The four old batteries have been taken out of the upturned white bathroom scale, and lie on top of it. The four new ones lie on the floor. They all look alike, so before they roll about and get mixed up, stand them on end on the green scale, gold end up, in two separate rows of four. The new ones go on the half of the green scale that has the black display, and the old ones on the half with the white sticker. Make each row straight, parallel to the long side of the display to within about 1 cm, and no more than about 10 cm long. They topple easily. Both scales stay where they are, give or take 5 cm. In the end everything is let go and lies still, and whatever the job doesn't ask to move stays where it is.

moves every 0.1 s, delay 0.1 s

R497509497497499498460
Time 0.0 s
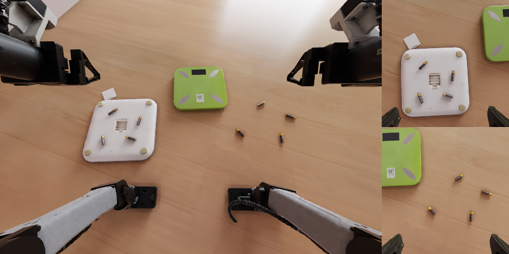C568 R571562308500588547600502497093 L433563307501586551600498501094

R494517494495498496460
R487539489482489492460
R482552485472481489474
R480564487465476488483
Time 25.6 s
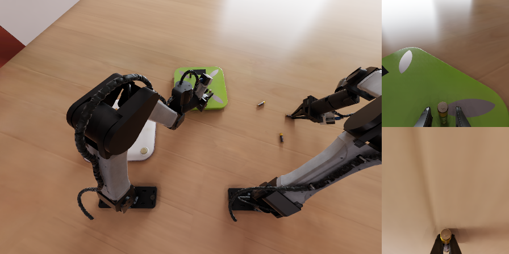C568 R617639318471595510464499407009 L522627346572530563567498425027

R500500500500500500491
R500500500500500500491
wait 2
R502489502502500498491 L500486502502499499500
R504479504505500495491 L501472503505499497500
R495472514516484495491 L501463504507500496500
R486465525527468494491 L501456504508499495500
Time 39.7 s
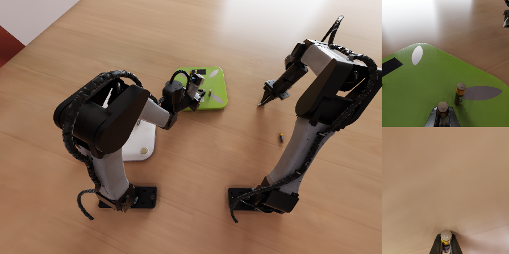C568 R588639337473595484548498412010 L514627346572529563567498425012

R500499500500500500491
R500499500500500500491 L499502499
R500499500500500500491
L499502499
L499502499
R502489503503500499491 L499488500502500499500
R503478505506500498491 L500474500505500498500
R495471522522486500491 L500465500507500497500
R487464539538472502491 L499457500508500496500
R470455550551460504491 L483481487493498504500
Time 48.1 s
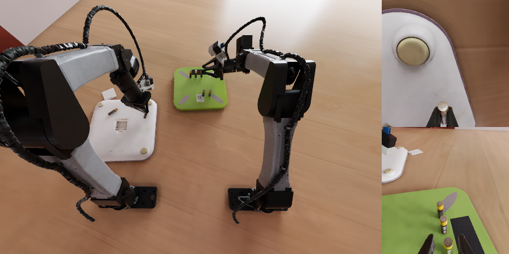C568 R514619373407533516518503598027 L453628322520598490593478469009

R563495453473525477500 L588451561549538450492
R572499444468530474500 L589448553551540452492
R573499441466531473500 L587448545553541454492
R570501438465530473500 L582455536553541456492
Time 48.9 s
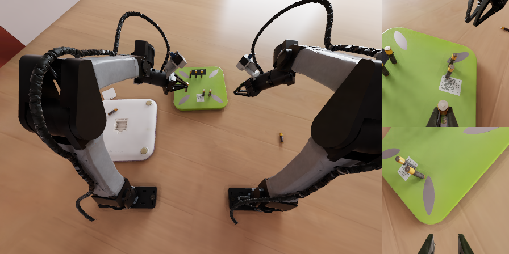C568 R550620342443579522570533564027 L496617346586549512525479406009

R568504431465530473500 L527513497516515484492
R567504432465530473500 L515505497510509490492
R567504431466530473500 L509495500508506492492
R566504432467529474500 L507486501508505493492
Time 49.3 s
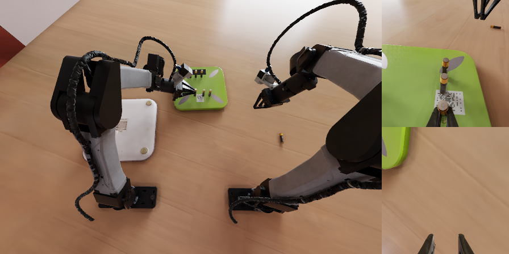C568 R573623322473596503594526524027 L505626346594534504507490401009

R564503433469528475500 L507485501508504494492
R557505443474523479500 L506486500506504495492
R549509450477519483500 L506487500506504495492
R533512461483512490500 L506488500505503495492
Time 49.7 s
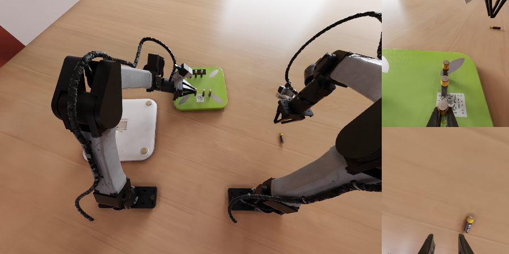C568 R592626306492598482599507491027 L506625346595532503506493400009

R521515468487507496500 L504490501504502497492
R510509478492503499500 L502493501502501498492
R505504488495501500500 L500496500
R503501494497500500500 L500496501
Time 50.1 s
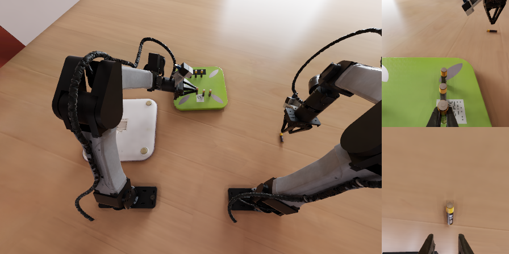C568 R599629297494596472598501482027 L507623346596528502503496400009

R503501495 L500497501
R503500495 L500497501
R503500495 L500497501
R502499495 L500498501
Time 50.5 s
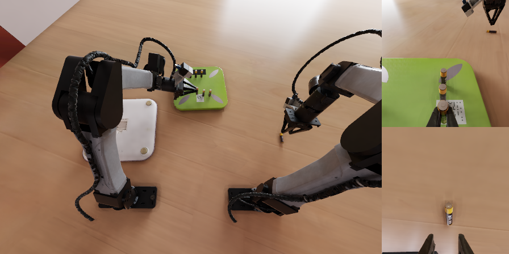C568 R599630297494596472598501482027 L507623346596528502503496400009

R501499496 L500498501
R500499497 L500498501
R500499498 L500498501
R500499498 L500498501
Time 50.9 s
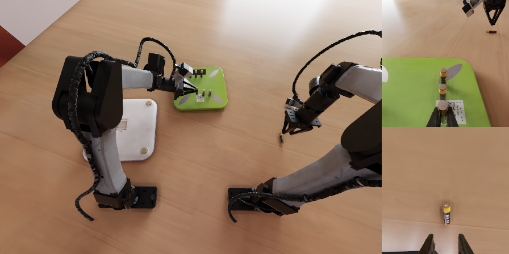C568 R599630296494595470598500482027 L507623346596528502503496400009

L500498501
L500498501
L500498501
hold
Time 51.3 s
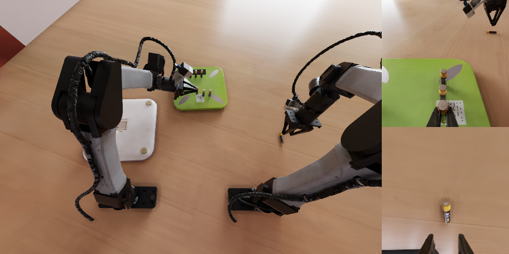C568 R599630296494595469598500482027 L507622346596528502503496400009

R500499502
R500499502
hold
hold
hold
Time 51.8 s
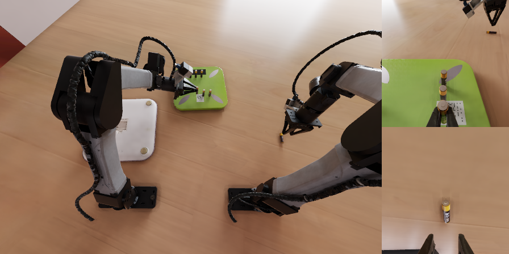C568 R599630296494595470598500482027 L507622346596528502503496400009

hold
R502509503502499499500 L501508503501500500492
R505519506503498498500 L502514506502500500492
R504526504503498498500 L502517504
R502530500 L502521502499500501492
R499525496499499500500 L501522500497500501492
R499518496499499500500 L500522499496500501492
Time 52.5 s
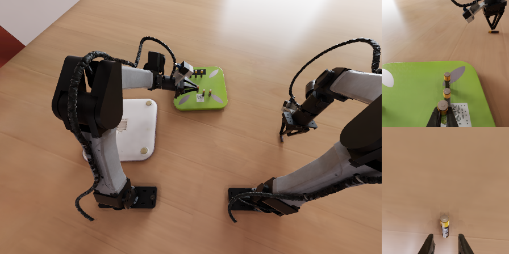C568 R600635296495595471599500483027 L508622347596527503503500400009

R499512497 L499520499496500501492
R499508497 L499518499496500501492
R499507497 L499518499496500501492
R500506497 L499518499496500501492
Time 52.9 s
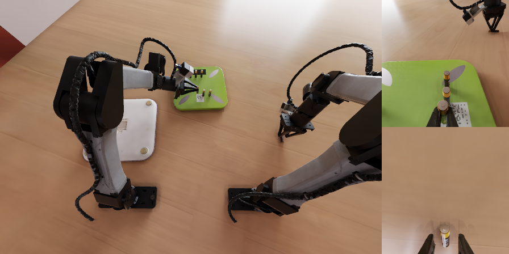C568 R600637296495595470599500483027 L508622347596528503503500400009

R499506497 L499516499497500501492
R499506497 L499509499
R499505497 L499503500
R500503499
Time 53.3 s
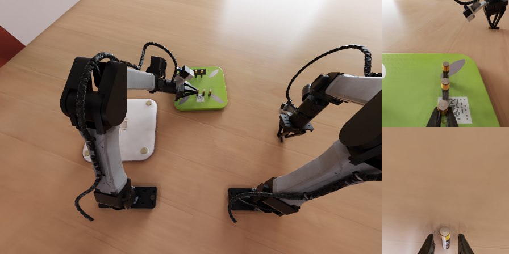C568 R600638296495595470599500484027 L508627347596528502503496400009

hold
hold
hold
hold
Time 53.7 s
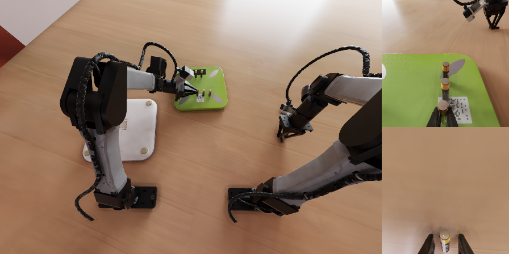C568 R600639296496595470599500484027 L508627347596528502503497400009

hold
R500500499499500500472 L500500500499499500520
R500500499499500500472 L500500500499499500520
R500500499499500500490 L500500500500499500516
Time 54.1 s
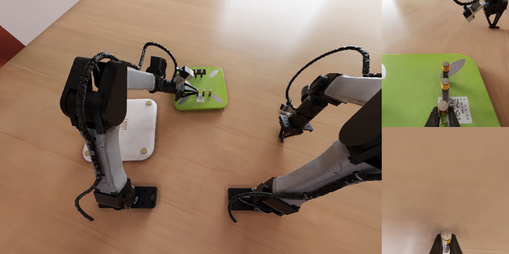C568 R600639296496595470599500484010 L508627347596528502503497400012

R500500499499500501491
R500500499500500501491
R500500500500500501491 L500501498
R499500500 L500500498
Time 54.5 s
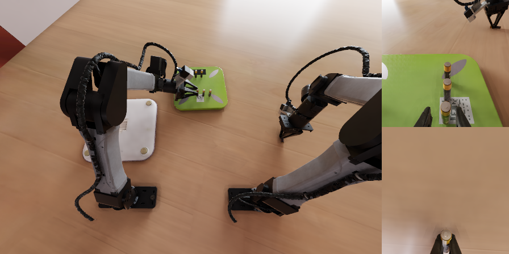C568 R600639296496595470599500484009 L508627347596528502503498400028

hold
R502489504504501498491 L500484500503500499500
R504478507508501496491 L500470500506500498500
R487472524514495503491 L500461500509501498500
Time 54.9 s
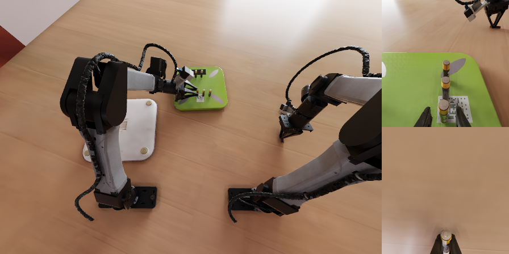C568 R600639296496595470599500484009 L508628347596529502504496400028

R471466540520490510491 L501454502511501498500
R452464561530480518491 L480472496503494509500
R437464577539471524491 L459492489493487519500
R431464581544467527491 L430506478485478533500
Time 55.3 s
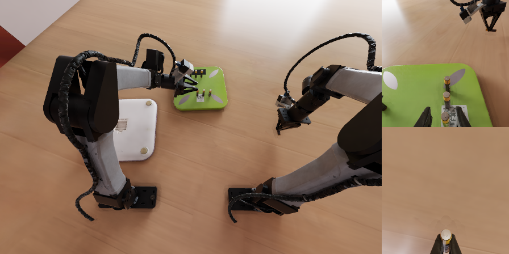C568 R592633305489598483599510496009 L506618346595531506506502400028

R431462585548466528491 L407512474481471542500
R431460585549466529491 L397512468479470548500
R430458584550465529491 L397510464478472549500
R429461580549465530491 L399510462476477550500
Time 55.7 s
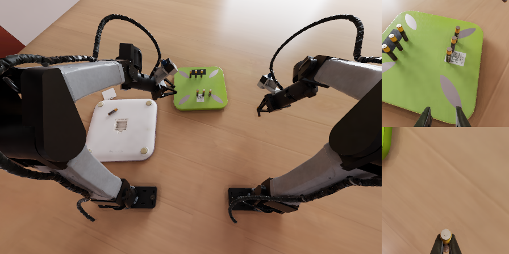C568 R572627326464593512589530535009 L480617341573564524535496407028

R428466576547464531491 L399510460473479550500
R427468571545465532491 L398505464473483549500
R428466568544465532491 L398498465473486549500
R428466565543466532491 L400498468471490546500
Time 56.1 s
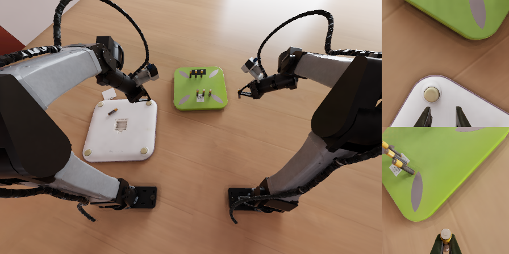C568 R555624344438574524565533568009 L454619334535591520556497417028

R430467561541467532491 L403503469468492544500
R437473555536471528491 L414510474470495537500
R444478550530476524491 L424511478473497530500
R457483537522484517491 L446511484481499518500
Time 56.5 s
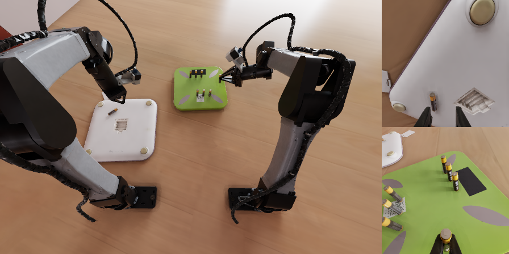C568 R532623367413544520529515594009 L423620329489599497566505425028

R467487526514490511491 L463511489488499509500
R480486512508494508491 L480506490492500504500
R488483508506496506491 L490501493495501502500
R493482504505497506491 L495499495496502501500
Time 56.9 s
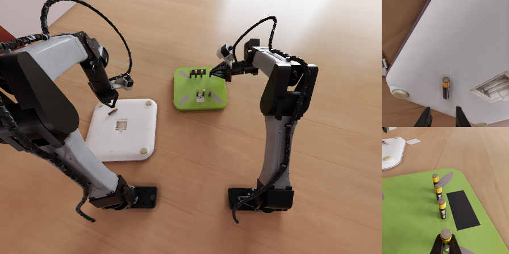C568 R524624375408536516519506598009 L413624328480597487568504427028

R494482502505498506491 L496499495496502501500
R494484501504498506491 L497499495496502501500
R494485500504498505491 L497499495496502501500
R495486501503498505491 L497499495496501500500
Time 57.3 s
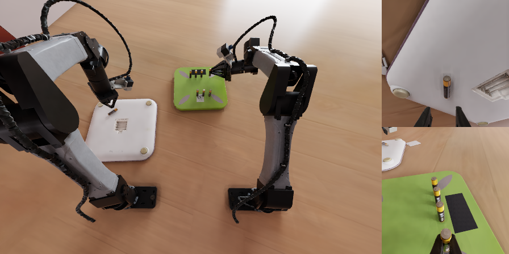C568 R523623376408535516519505598009 L412624327479597487567504426028

R495488500502498503491 L498499496497501500500
R496490500 L499499497
R497492501 L499499498
R499494501
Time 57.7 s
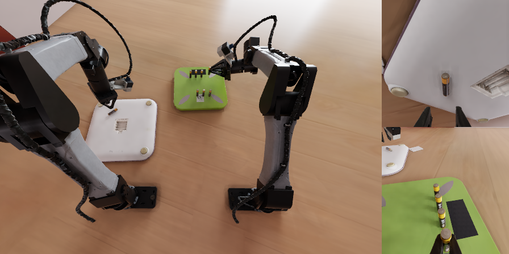C568 R522621376406531515517504598009 L412623326479596484566502425028

R500496501
R501498501
hold
hold
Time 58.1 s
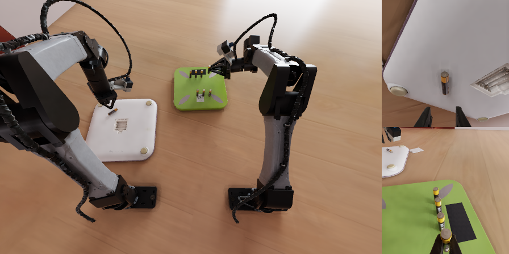C568 R522620376406531515516503599009 L411623326479596484566502425028

hold
hold
hold
hold
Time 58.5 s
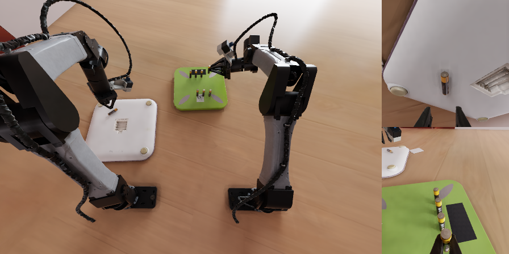C568 R522619376406531515516503599009 L411623326479596484566502425028

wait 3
R499508501 L500510503
R497515501 L499518506502499500500
R496518500 L499525504501499500500
R496520497497500500491 L500528500499500500500
R496519496496500500491 L501524495497500499500
R497516497496500500491 L502518494497500499500
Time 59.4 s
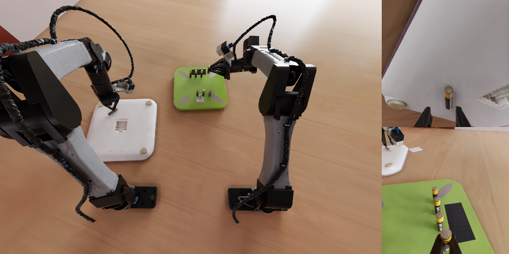C568 R522620376406530515516501599009 L411628328479596484566502425028

R498516497496500500491 L502511494
R498516496496500500491 L501507495
R498516496496500500491 L501505496
R498516497496500500491 L501504496
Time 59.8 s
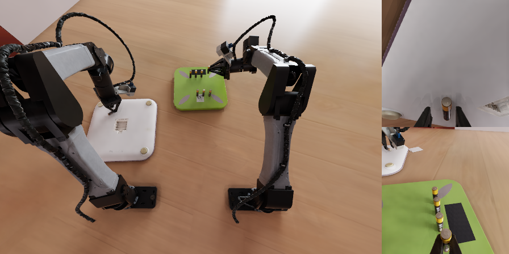C568 R521620376406530515516501599009 L411632327479596482566501425028

R498514497496500500491 L502504496
R498511498497501500491 L502504496
R499506498 L502504496
L501502498
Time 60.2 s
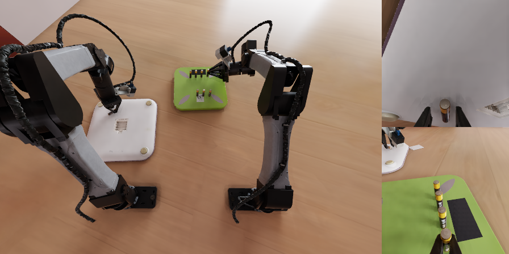C568 R521624375406531514516504599009 L411632326479596482566500425028

R500495502
R500495502
R500495502
R500495501
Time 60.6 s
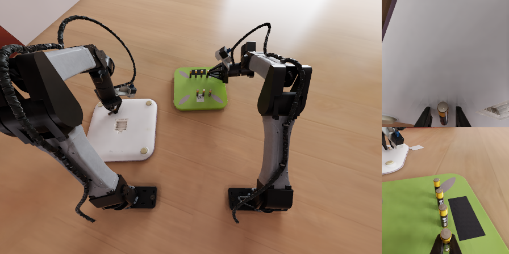C568 R521626375406530514517506598009 L411633326479596481566500425028

R500495501
R500495501
R500495501
R500496501
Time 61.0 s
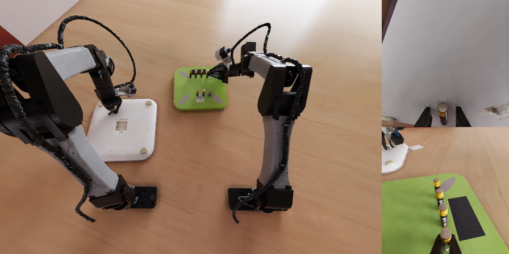C568 R521626375406530514517505598009 L411633326479596481566500425028

R501496501
R501496501
R501496500
R501496500
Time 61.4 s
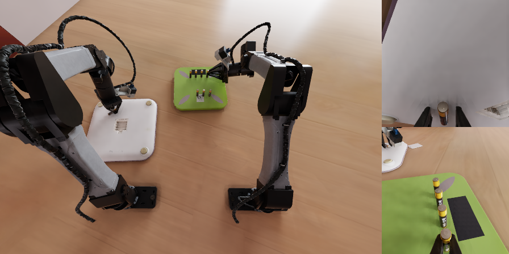C568 R521626375406531515517505598009 L411633326479596481566500425028

R501496500500499500519 L500499500500500500472
R501496500500499500519 L500499500500500500472
R501496501500499501516 L500499500500500500489
L500499500500500500492
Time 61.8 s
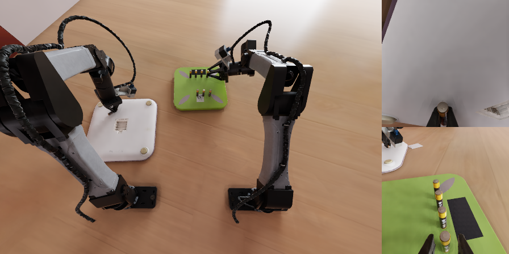C568 R521624376406532515517504598027 L411633326479596481566500425009

R501503499 L500499500500500500492
R500504499 L500499500500500500492
R500504499
R500503500
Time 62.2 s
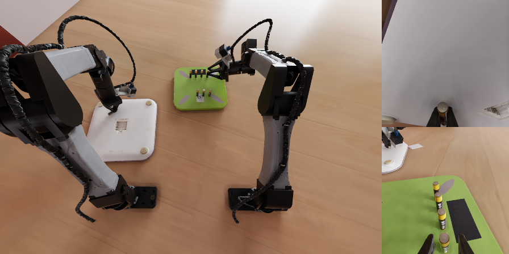C568 R521624376406532515517503599027 L411633326479596481566500425009

R500490501502500501500 L500489502504500501492
R499477502505500501500 L499478505507500502492
R499470501506500501500 L523472509509503490492
R500462501508500501500 L547470514510506478492
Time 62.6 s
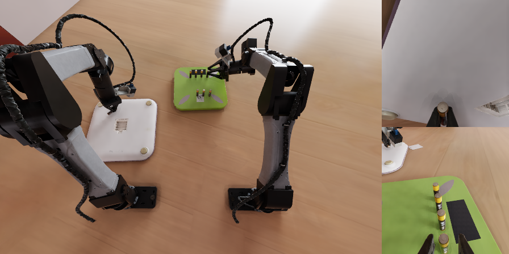C568 R521623376406532515517503599027 L412631326479596484566502425009

R507460491501499501500 L573470521514512463492
R515464480493498502500 L593469529520518453492
R521468480490498502500 L601467531524521447492
R526470484490499502500 L602465532526521445492
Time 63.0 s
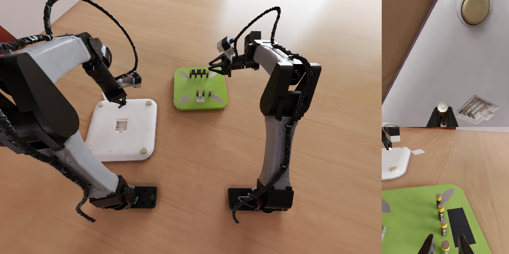C568 R522613375406532514515501599027 L429624331509600496558492419009

R523483493494500502500 L600467531526521445492
R516500498495501501500 L599470529526522445492
R506513496493500501500 L598471529527522445492
R501514496494500501500 L596472529528521445492
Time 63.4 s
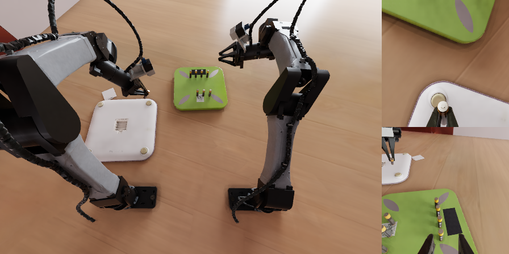C568 R530603375406531517517498599027 L453618338550586509539487409009

R498511497495499501500 L593481527525521447492
R498509497496500501500 L590489524522521450492
R498509497496500501500 L577499519517518460492
R498510497496500501500 L564506513512514468492
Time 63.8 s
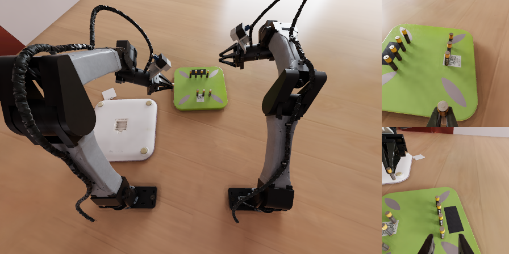C568 R531605375406532515517502599027 L484616345588547509513495401009

L544512505506509480492
R499495501 L530517499500505489492
R499495500 L517511498499503494492
R499495500 L510505500500502495492
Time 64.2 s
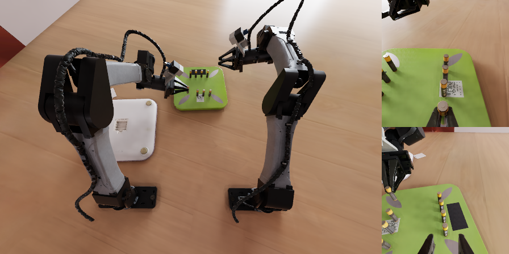C568 R531607374406532515517504598027 L498622346594533504505497400009

R499495500 L506502501501502495492
R499496500 L505502500501502495492
R499496500 L505503499500502495492
R499496500 L505503498500502495492
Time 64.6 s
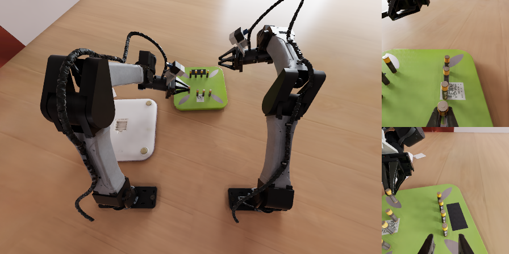C568 R531607374406532515517505598027 L499622347595532504505497400009

R499496500 L504503498499502496492
R500496500 L504501498500502497492
R500496500 L503499499
R500496500 L502497500
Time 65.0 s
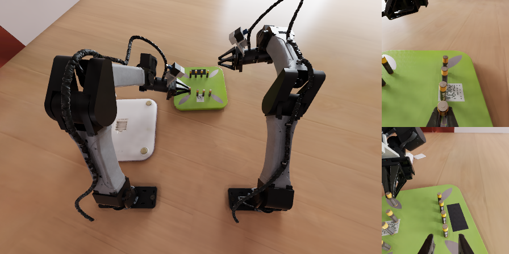C568 R531607374406531515517505598027 L500623346596529503504496400009

R500497500
R500497500
R500497500
R500498500
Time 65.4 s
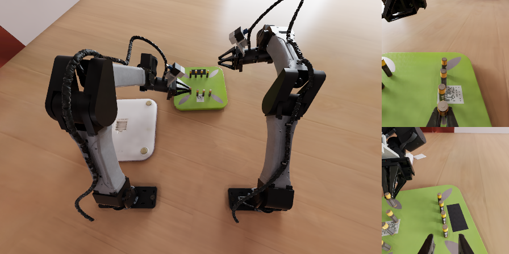C568 R531607374406531515517504598027 L500623346596528502503497400009

hold
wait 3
L502506503
L504513505502499501492
L504516504
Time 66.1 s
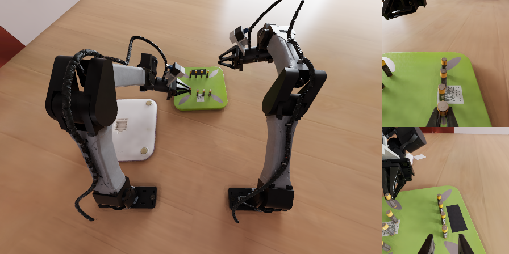C568 R531606374406531515517503599027 L500623346596528502503497400009

L503516501500500501492
L501512499
L499509499
L499507499
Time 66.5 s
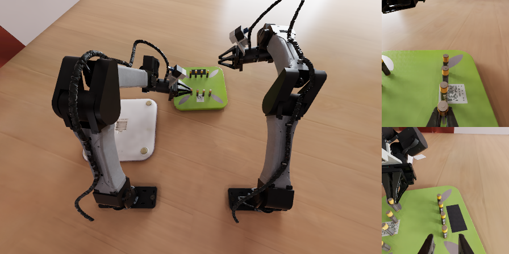C568 R531606374406531515517503599027 L501626347596527502503497400009

L500506499
L500506499
L499506499
L499506499
L500505499
L500504499
L500503499
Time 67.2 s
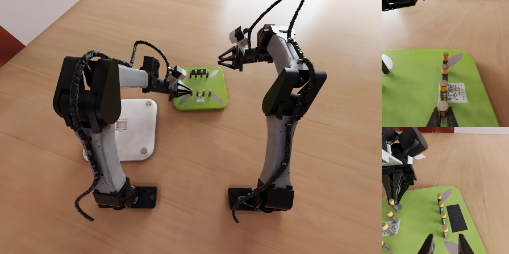C568 R531606374406531515517504598027 L501627347596528502503497400009

L500503499
L500501500
hold
hold
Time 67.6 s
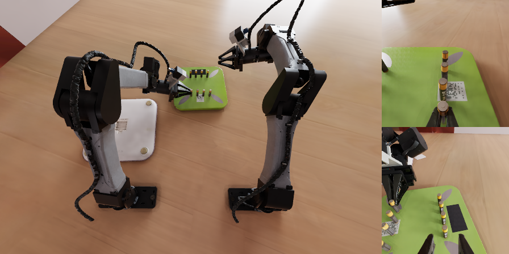C568 R531606374406531515517504598027 L501627346596528502503497400009

hold
L500500500500500500520
L500500500500500500520
L500500500500500500516
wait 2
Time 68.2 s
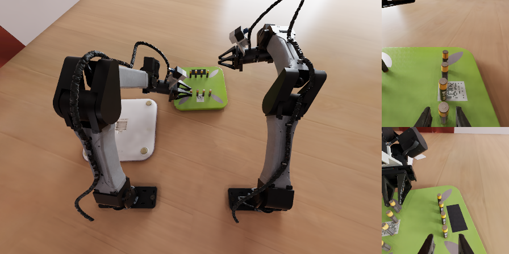C568 R531606374406531515517504598027 L501627346596528502503497400028

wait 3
L500486500503500499500
L500472501507500499500
L500463501509500499500
L500454501511500498500
L492457494504501499500
L483468485495502500500
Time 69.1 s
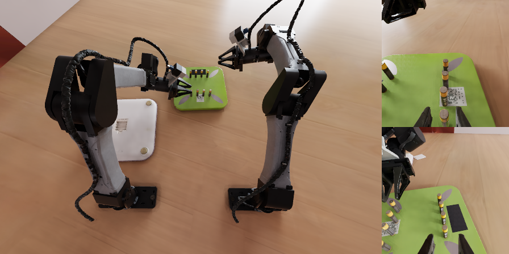C568 R531606374406531515517504598027 L501621346596528503503502400028

L476473487491502501500
L472469494492501500500
L474467503498499498500
L480472506500499497500
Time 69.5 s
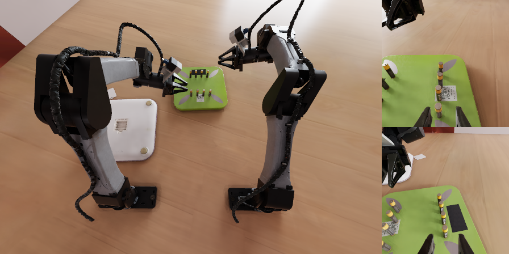C568 R531606374406531515517504598027 L496615345595531501502497400028

L488481502
L494484501501500497500
L496488500500500497500
L496490500500500497500
